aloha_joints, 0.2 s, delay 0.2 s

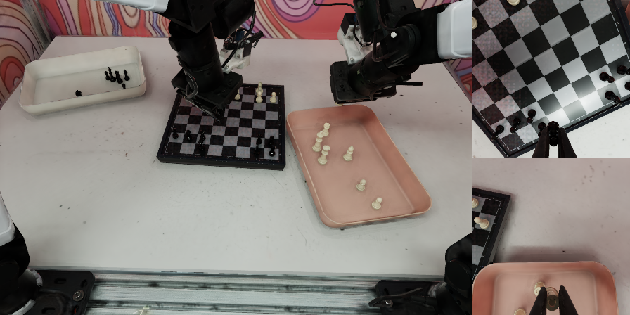R joints 20 85 50 -18 6 7, 361 -197 102, 60 9 -79, 16 -99 1, 11. L joints -42 107 82 -52 -2 -9, 304 41 94, 20 -13 -97, -53 -85 0, 7. Camera -141 -8 483, 66 2 -75, 3 -100 0
[-0.731, 1.860, 1.438, -0.906, -0.043, -0.154, 0.08, 0.346, 1.480, 0.869, -0.310, 0.113, 0.128, 0.12]

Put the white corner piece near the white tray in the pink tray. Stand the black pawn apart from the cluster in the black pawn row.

[-0.783, 1.949, 1.367, -0.731, -0.056, -0.186, 0.03, 0.245, 1.551, 0.619, 0.075, 0.010, -0.007, 0.08]
